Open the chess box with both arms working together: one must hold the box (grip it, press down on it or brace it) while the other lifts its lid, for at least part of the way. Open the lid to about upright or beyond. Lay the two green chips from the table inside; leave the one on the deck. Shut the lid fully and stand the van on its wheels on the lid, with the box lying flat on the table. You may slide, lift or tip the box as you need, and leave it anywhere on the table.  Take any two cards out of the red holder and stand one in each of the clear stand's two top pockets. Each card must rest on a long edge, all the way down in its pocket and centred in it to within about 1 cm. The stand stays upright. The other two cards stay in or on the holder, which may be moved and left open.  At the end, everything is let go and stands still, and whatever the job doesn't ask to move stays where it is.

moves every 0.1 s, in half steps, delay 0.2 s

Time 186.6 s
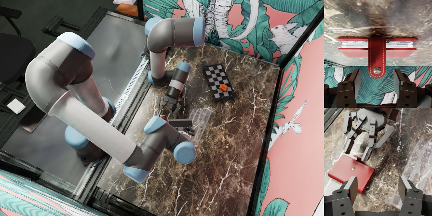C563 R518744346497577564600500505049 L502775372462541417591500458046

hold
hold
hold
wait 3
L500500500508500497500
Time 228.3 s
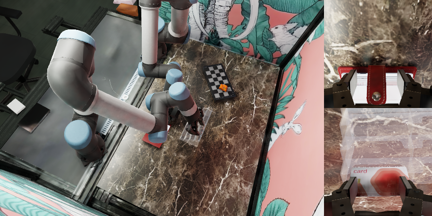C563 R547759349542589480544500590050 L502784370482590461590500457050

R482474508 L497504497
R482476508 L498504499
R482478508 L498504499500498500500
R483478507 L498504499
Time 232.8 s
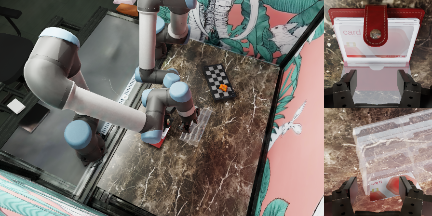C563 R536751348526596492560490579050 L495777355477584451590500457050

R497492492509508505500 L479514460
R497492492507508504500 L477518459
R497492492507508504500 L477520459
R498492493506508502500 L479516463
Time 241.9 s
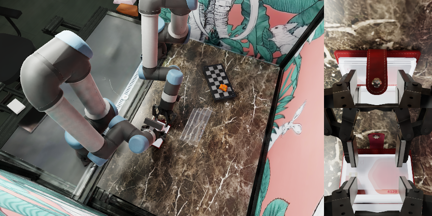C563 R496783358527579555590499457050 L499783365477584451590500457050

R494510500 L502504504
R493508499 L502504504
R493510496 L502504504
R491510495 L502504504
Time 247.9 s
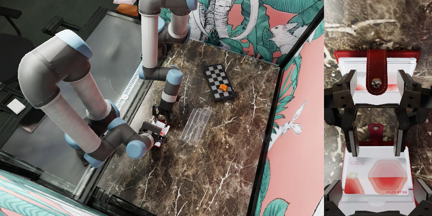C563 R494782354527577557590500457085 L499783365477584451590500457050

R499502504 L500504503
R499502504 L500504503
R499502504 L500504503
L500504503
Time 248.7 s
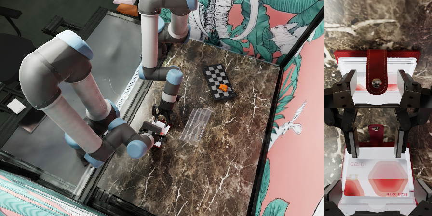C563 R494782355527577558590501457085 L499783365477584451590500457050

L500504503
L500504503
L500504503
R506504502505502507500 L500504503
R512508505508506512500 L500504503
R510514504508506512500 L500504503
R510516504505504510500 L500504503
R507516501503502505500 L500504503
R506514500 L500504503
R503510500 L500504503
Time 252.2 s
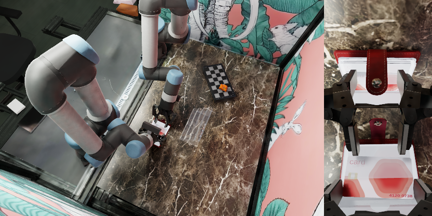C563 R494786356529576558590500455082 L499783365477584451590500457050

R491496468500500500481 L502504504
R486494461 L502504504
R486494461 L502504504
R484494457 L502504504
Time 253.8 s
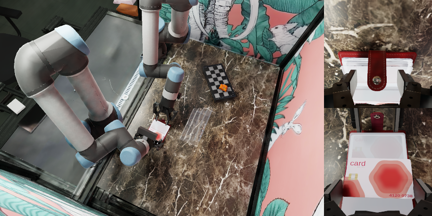C563 R490777346528577557590499457082 L501780368477584452590500457050

R513452501491494498490 L510476522
R514452502491492498490 L509476526
R516452503491492498490 L506476529
R519452503491490498490 L505476534
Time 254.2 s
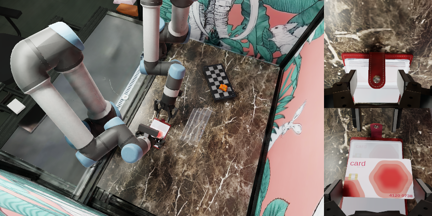C563 R491772346527578556591497459082 L502778370477584452590500457050

R519452503491490498490 L504474535
R520452504490490496490 L505474537
R520452504491490495490 L504474538
R520454504491490495490 L504476535
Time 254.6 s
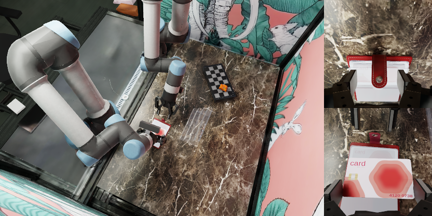C563 R493766347526580554593495463082 L503776374477584452590500457050

R517456505493490496490 L502478534
R514464502493492496490 L503480527
R510474501494494498490 L500484527
R507482501 L496486526
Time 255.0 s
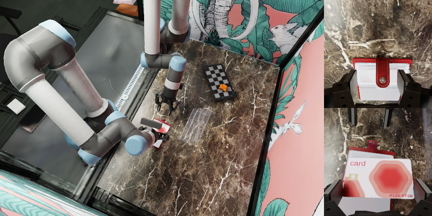C563 R495761348525581553594493467082 L503774379477584452590500457050

R504490498 L495488527
R503494500 L493490526
R501496498 L492490525
R501496498 L492490522
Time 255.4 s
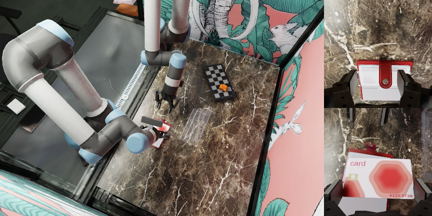C563 R496759348525582552595491469082 L503772382477584452590500457050

R501496498 L491490519
L493490517
L492492515
L494492513
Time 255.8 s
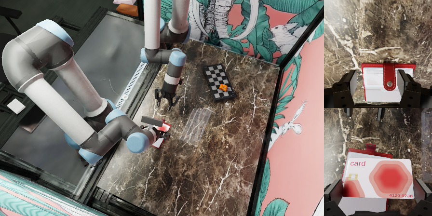C563 R496759348525582551595491469082 L503772385477585452590500457050

L492492512
L494492510
L494492510
L493492508
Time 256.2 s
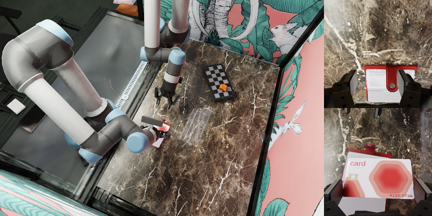C563 R496758348525582551595491469082 L502772387477585452590500457050

L493492508
L495492506
L495492506
L495492506
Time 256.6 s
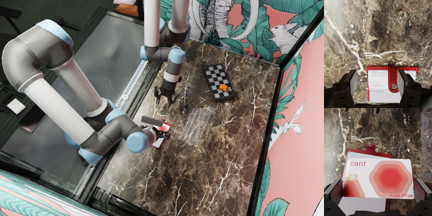C563 R496758348525582551595491469082 L502772388477585452590500457050

L495492506
L495492506
L495492506
L495492506
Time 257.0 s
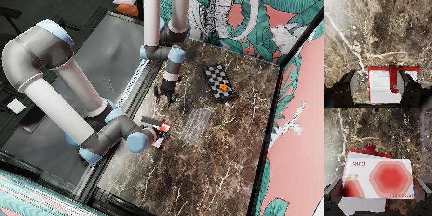C563 R496758348525582551595491469082 L501771389477585452590500457050

L495492506
L496492505
L495494503
L496494502
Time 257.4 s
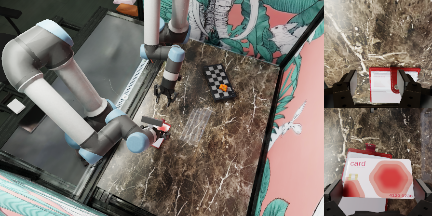C563 R496758348525582551595491469082 L501771390477585452590500457050

L497494500
L497494500
L498494499
L497494497
L498496499
hold
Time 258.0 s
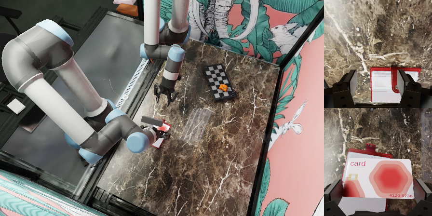C563 R496759348525582551595491469082 L501771390477584452590500457050

hold
hold
hold
hold
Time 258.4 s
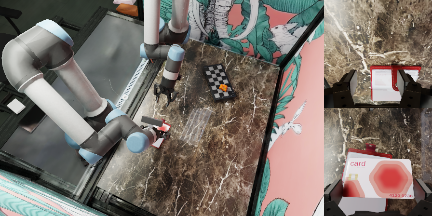C563 R496759348525582551595491469082 L501770390477584451590500457050

R505500497496496499490
R518498489484480497490
R540494479464456492490
R576486468442428487490
R620478467422402480490
R670470473406382471490
R720460498396370464490
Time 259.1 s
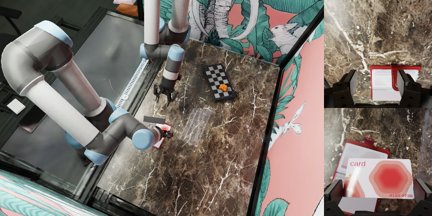C563 R500758346519588544598486485082 L501770390477584451590500457050

R756450536390364459490
R710458543414396467490
R719450580417400464490
R713446615421408463490
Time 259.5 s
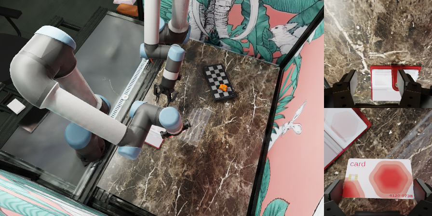C563 R523755344516598514588479543082 L501770390477584451590500457050

R708444642424412463490
R658454620441434470490
R633460622450444475490
R593468597465460480490
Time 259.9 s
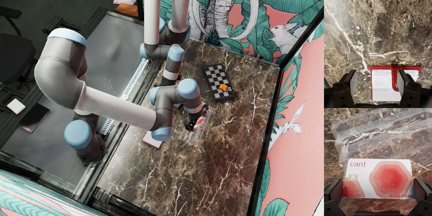C563 R548749355530595490561489578082 L501770390477584451590500457050

R563478571475474486490
R537484546484484491490
R520490526491492495490
R512494513497496497490
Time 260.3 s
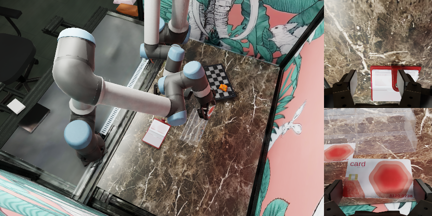C563 R561745366540590481545498589082 L501770390477584451590500457050

R506496508
R505496504
R503498503
hold
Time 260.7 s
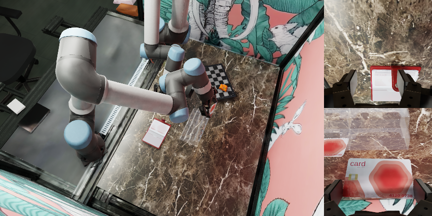C563 R562745369542588480543500590082 L501770390477584451590500457050

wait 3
R498512499
R498524499
R498536499
R497544497499498502490
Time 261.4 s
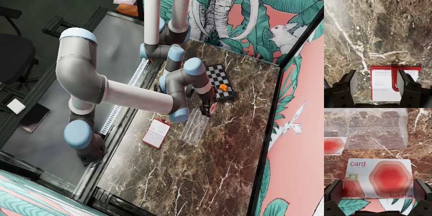C563 R563745369543588480542500591082 L501770390477584451590500457050

R496546499
R494548498
R496550499
R494546498500500500514
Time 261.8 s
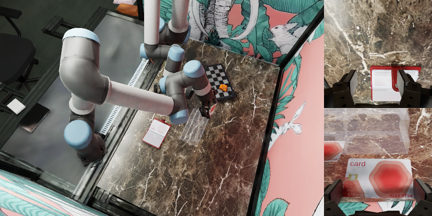C563 R563749369543588481542500591082 L501770390477584451590500457050

R494540498
R492532501
R489524501
R479516506
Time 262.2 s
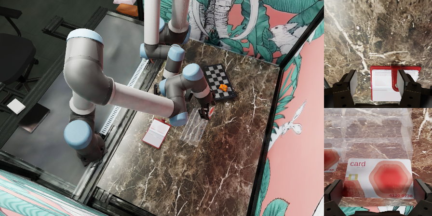C563 R563754369543588481541500591082 L501770390477584451590500457050

R470508511
R468504512
R464502514
R461500514
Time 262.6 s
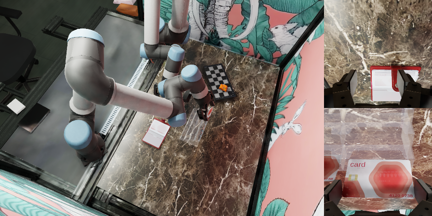C563 R561756370543588481541500591085 L501770390477584451590500457050

R468500512
R471504509
R476508509
R482514505
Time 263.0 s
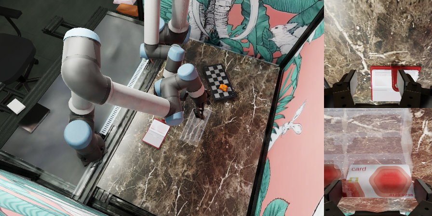C563 R557756371543588481541500591085 L501770390477584451590500457050

R486520504
R492516501
R496520499
R497522497
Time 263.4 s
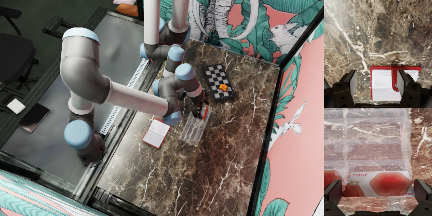C563 R555758372543588481541500591085 L501770390477584451590500457050

R500520497
R501520496
R501520496
R501516496
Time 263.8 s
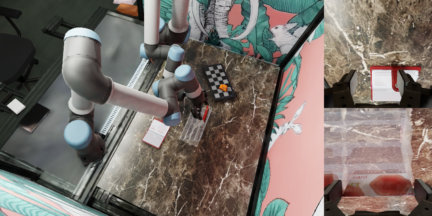C563 R555760373543588481541500591085 L501770390477584451590500457050

R500516494
R500516494
R500518494
R500516494
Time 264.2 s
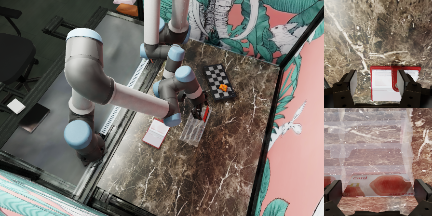C563 R556761373543588481541500591085 L501770390477584451590500457050

R498516493
R497516495
R494516495
R494516495
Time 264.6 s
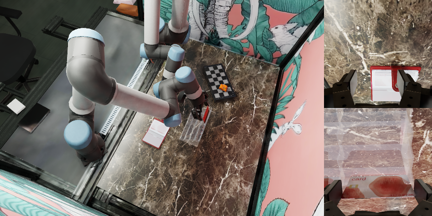C563 R556763373543588481541499591085 L501770390477584451590500457050

R494514495
R493514496
R493514496
R493514496
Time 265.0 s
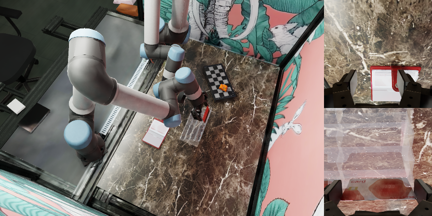C563 R556764373544588481541499591085 L501770390477584451590500457050

R493514496
R493512496
R491512498
R491512498
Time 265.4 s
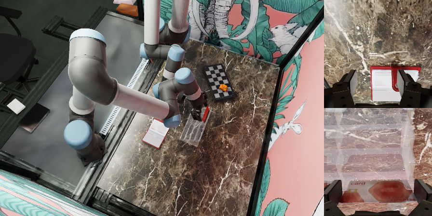C563 R556764373544588481541499591085 L501770390477584451590500457050

R490512499
R490512499
R490512499
R491508498
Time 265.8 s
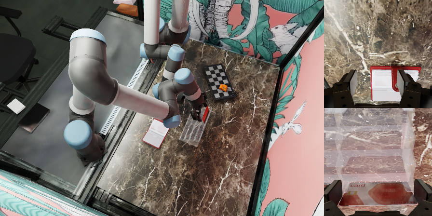C563 R555765373543588481541499591085 L501770390477584451590500457050

R493508499
R494506498
R496504499
R496504499
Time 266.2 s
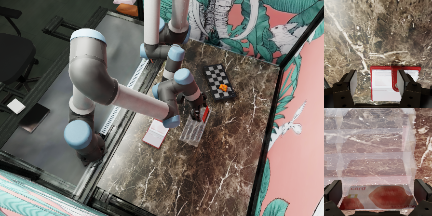C563 R555766373543588481541500591085 L501770390477584451590500457050

R497502500
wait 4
R492494503500498500495
R482486508500496500495
R478482510500494500495
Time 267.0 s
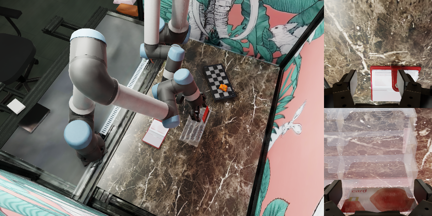C563 R554767373543588481542500591085 L501770390477584451590500457050

R479470511500496500470
R482462511500496500474
R485458508500498500475
R499460502500498500470
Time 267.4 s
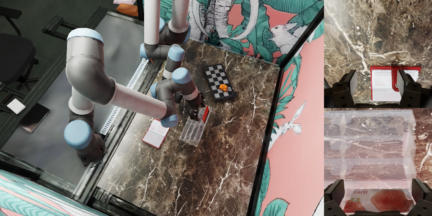C563 R552765374543588481540500592080 L501770390477584451590500457050

R511464496500500500482
R526470491500500497495
R536476486500500497495
R541480483
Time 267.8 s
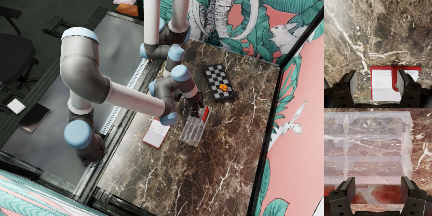C563 R551762374542589481540501592053 L501770390477584451590500457050

R543486482
R544490480
R536494483
R525492487
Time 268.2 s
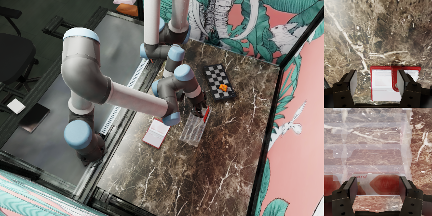C563 R555760373543588481540501592050 L501770390477584451590500457050

R512492492
R498484499
R489478504
R481470507
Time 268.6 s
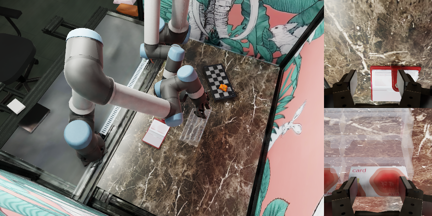C563 R557759372543588481540501592050 L501770390477584451590500457050

R474464509
R470462513
R467462514
R470464513
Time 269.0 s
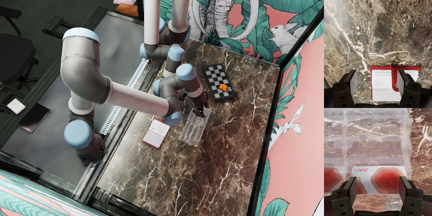C563 R555757372543588481540501592050 L501770390477584451590500457050

R478472510
R485480505
R492486503
R496490502
